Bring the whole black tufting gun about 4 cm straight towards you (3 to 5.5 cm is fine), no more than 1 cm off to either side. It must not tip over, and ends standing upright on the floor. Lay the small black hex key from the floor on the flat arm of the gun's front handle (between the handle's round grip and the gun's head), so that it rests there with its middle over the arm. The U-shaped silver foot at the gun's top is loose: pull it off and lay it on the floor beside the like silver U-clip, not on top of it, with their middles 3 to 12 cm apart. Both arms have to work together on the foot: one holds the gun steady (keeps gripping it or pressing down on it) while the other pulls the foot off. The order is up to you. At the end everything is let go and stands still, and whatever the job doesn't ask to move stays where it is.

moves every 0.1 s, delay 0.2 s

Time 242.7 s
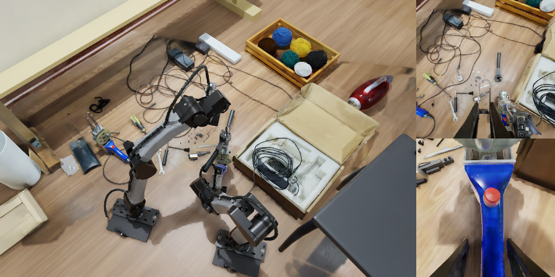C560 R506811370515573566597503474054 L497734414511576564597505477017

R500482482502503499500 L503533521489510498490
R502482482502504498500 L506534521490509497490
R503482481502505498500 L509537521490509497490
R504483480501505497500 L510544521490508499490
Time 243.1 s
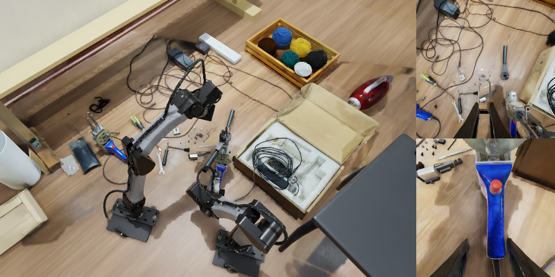C560 R503807365513573567597505476054 L493743422511583555596506472017

R506485483501505497500 L512549522489508499490
R507486486502505497500 L511552523488508500490
R508487488502504498500 L510552523488507500490
R508490492503504498500 L509551522488507500490
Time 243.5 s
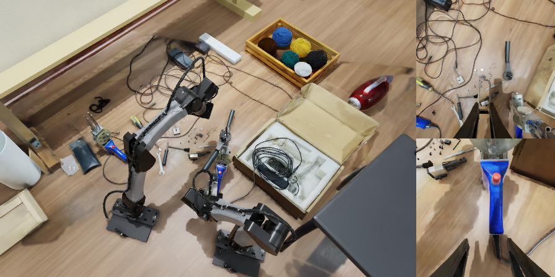C560 R501803359514573567597504475054 L492753429512587548594505468017

R507492497503504498500 L508550521488507499490
R506494501503503498500 L508548521489507499490
R505494502503502498500 L508546522489506499490
R504494503503502498500 L508544522490506498490
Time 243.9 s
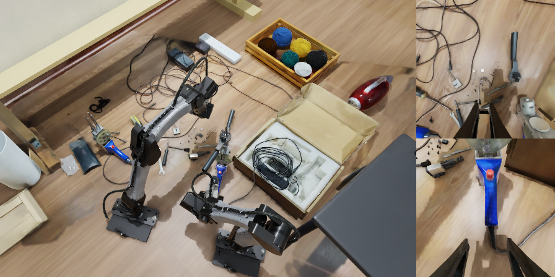C560 R502801356515573566596504474054 L491767436510592537593505463017

R503494503503502499500 L508543522490506498490
R502494503503501499500 L506545519489506499490
R501496502 L506546519488506499490
R501498501 L504548515487506500490
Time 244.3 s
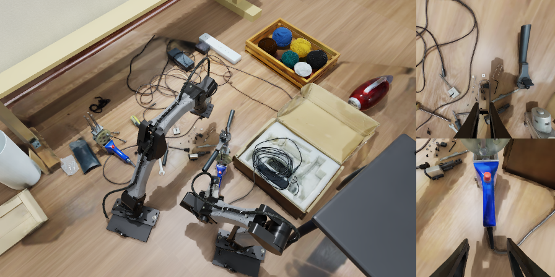C560 R503801356517572567596503472054 L491780444509595529591504459017

L503550512488504500490
L502549508490503499490
L502545505492502499490
L504532503494502497490
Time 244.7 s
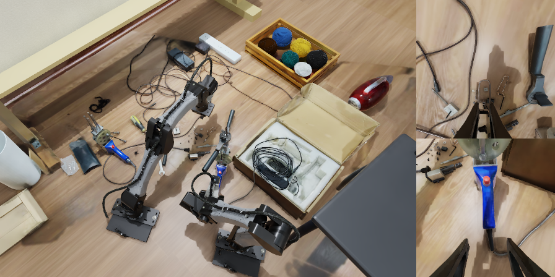C560 R503800357518571568596503472054 L492792452507597523590503456017

L506530504496502497490
L507530503496501497490
L506532502496501497490
L505534500495500498490
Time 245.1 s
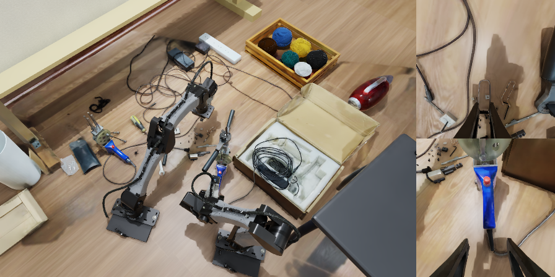C560 R503800357518571568596503472054 L491799454507598521589503455017

L504532499495500498490
L504526499495500497490
L504525498495500497490
L503525498495500498490
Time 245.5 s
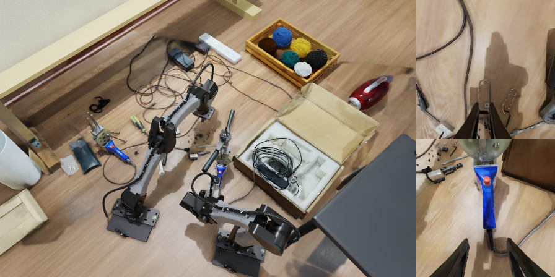C560 R503800357518571568596503472054 L492803455507597521589503454017

L503528498495500498490
L503530497494500498490
L502527497494500498490
L502523496495500498490
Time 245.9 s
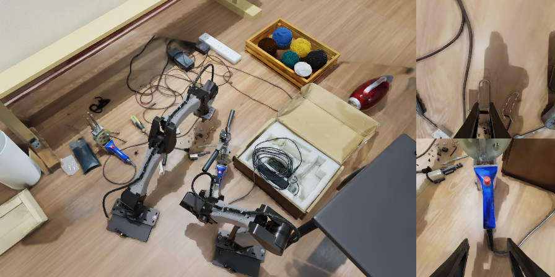C560 R503800357518571568596503472054 L493805456508597522589503455017

L502520496495500498490
L502518496495500498490
L502516496495500498490
L502516496495500498490
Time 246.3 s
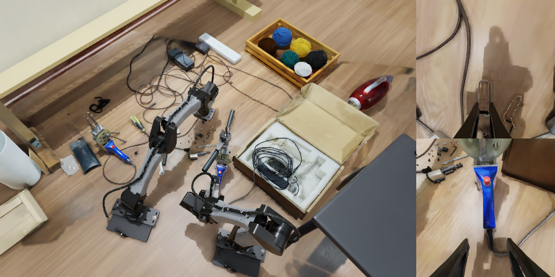C560 R503800357518571568596503472054 L493808456508597521589503455017

L502514497496500498490
L502509498497500498490
L502503499
hold
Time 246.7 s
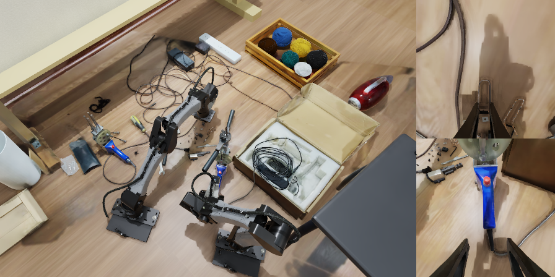C560 R503800357518571568596503472054 L493811455508598518589500454017

hold
L500501499500500500514
L500501499500500501513
L499501499500500501511
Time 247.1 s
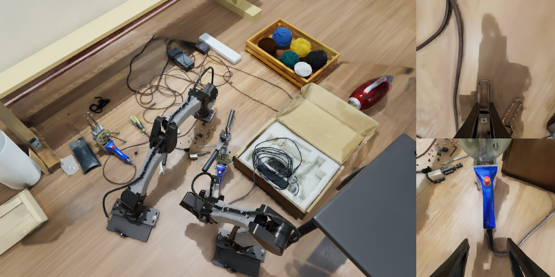C560 R503800357518571568596503472054 L493811455510598517589499454017

hold
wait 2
L499492498501501500500
L499484497502503499500
L499473490504504498500
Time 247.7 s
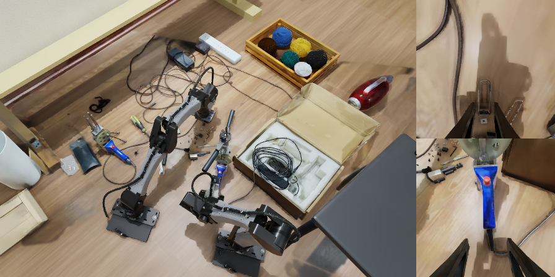C560 R503800357518571568596503472054 L493812455510598517589499454029

L501457487507506496500
L504453476510507494500
L510454473513508492500
L514461476513508492500
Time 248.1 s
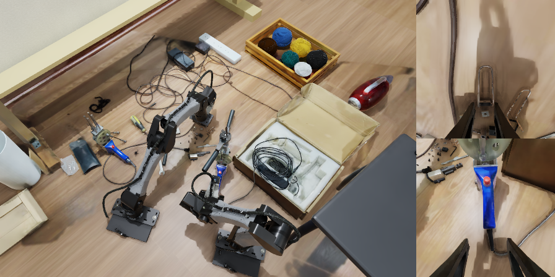C560 R503800357518571568596503472054 L490812450508599513588500452029

L517469480513508491500
L516477483512506491500
L511481481511505492500
L512478492510504493500
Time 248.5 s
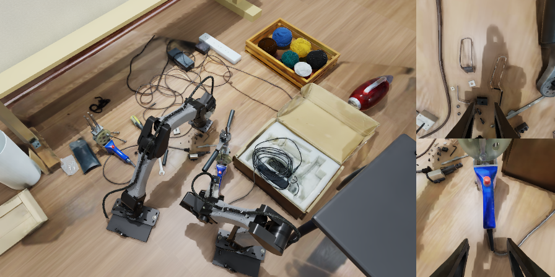C560 R503800357517571568596503472054 L490807438512598518584499446029

L513478497510504492500
L512480500510503492500
L509484495509503494500
L510484495508503494500
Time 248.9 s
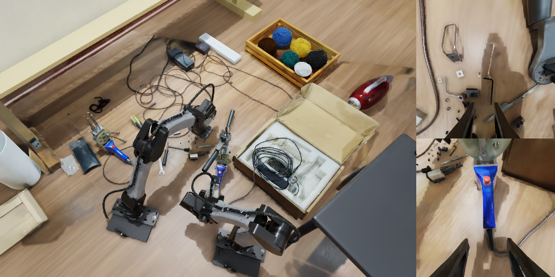C560 R503800357517571568596503472054 L491808432515597521582499443029

L512481499508503494500
L510482503508503494500
L509483506508502494500
L508486506507502495500
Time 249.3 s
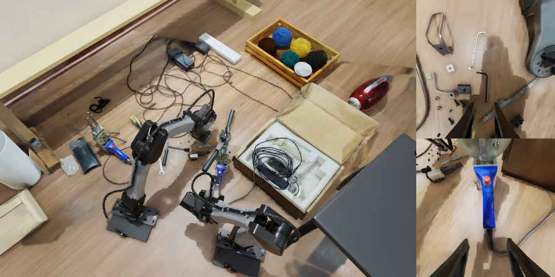C560 R503800357518571568596503472054 L491810428517596522581499441029

L508487506507503495500
L508485506507502495500
L507484505506502495500
L507482505505502496500
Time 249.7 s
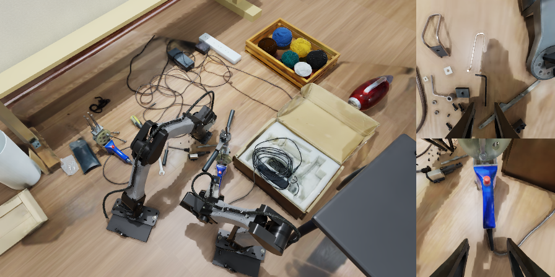C560 R503800357518571568596503472054 L492812429519595524580499440029

L507480506505502496500
L507480505505501496500
L507480505505501496500
L506481505505501496500
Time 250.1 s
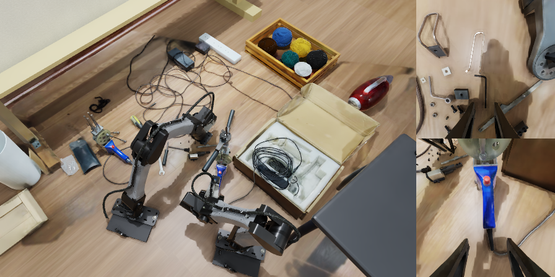C560 R503800357518571568596503472054 L492812429519595524579500439029

L505486504504501497500
L503493501
hold
L500503498
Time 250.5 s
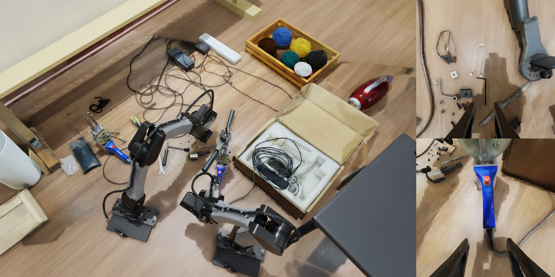C560 R503800357518571568596503472054 L493807430523593529579500439029

L500503499
L499503499
L499502499
L499502499
L499502499
L499502499
L499502499
L499502500
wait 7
L502506501499500500485
L504511503499500500485
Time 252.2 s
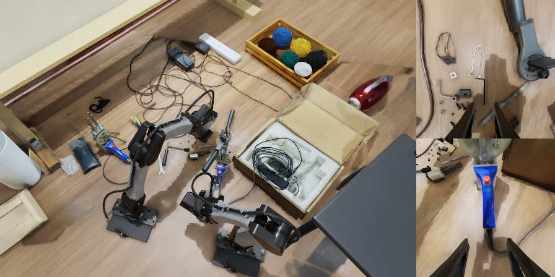C560 R503800357518571568596503472054 L493807430523593529579500438029

L504511503499500500492
L504513505
L505511506
L506510507
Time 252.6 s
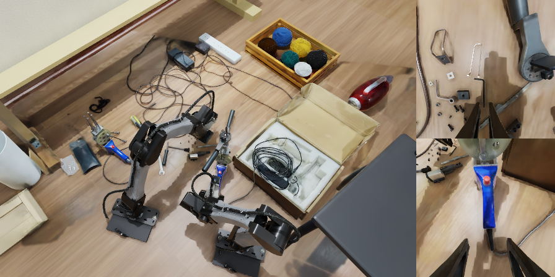C560 R503800357518571568596503472054 L494809430522594527579499438014

L506510506
L505510505
L504508505
L503508504
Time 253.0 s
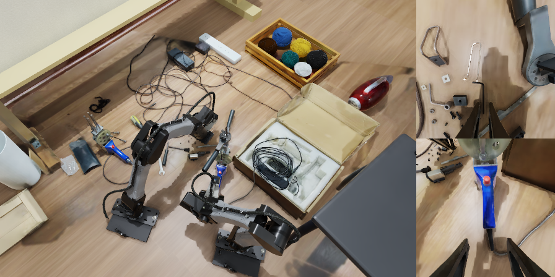C560 R503800357518571568596503472054 L494812430522594527579499438014

L502510503
L501509502
L501509501
L500508500
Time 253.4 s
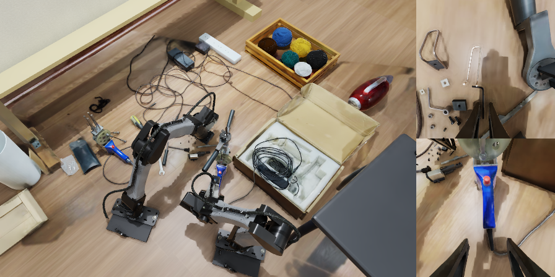C560 R503800357518571568596503472054 L495813431523593528579499438014

L500508500
L500508500
L500508499
L499507499
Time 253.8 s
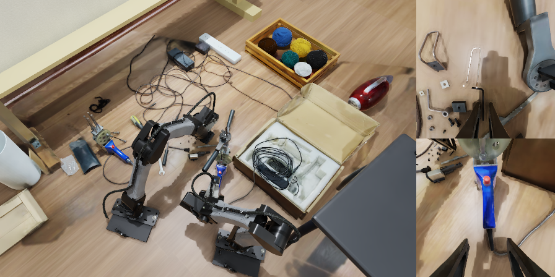C560 R503800357518571568596503472054 L495813432524593529579499438014

L499504499
L499503499
L499503499
L499503499
